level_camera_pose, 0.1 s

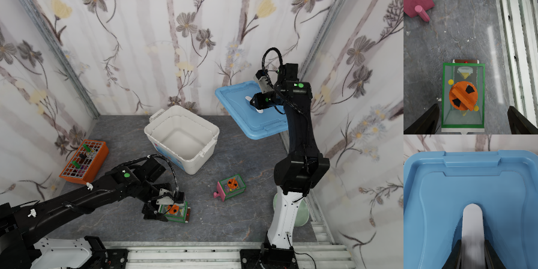R 234 507 601, -32 70 64, 91 6 40, 26. L -122 689 211, 45 88 -11, -15 -5 -99, 82. Camera 803, 0 77 63, 100 -1 0
R558627400468570564591506540026 L469672303545588489485495401082

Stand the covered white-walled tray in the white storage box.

R560628401466570562591507541000 L470673305545589494488500401083
